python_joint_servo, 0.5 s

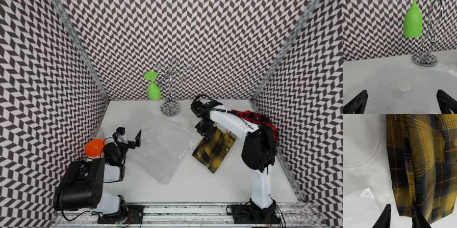R joints 30 123 107 -76 7 74, 362 -121 92, 1 -13 -99, -70 -71 9, 28. L joints 7 89 12 74 19 2, 367 292 143, 97 -22 -7, -22 -98 0, 95. Camera -45 65 796, 63 1 -78, 0 -100 -1
right.servo_j([0.515, 2.143, 1.872, -1.333, 0.124, 1.289])
right.gripper.move(0.028)
left.servo_j([0.120, 1.561, 0.217, 1.286, 0.336, 0.032])
left.gripper.move(0.095)

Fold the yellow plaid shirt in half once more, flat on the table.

right.servo_j([0.497, 1.981, 1.880, -1.330, 0.062, 1.255])
right.gripper.move(0.029)
